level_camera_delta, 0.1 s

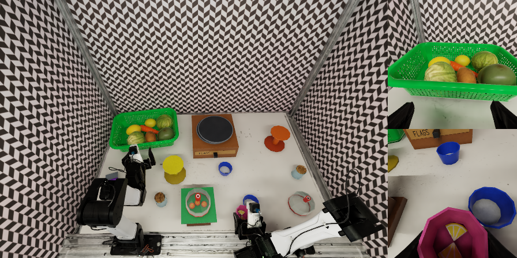R 189 828 209, -18 55 81, 98 15 12, 64. L -280 764 482, -20 16 97, 98 -1 21, 93. Camera 892, -1 77 63, 100 2 0

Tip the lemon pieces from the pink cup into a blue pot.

R499497500477500514459 L500500500
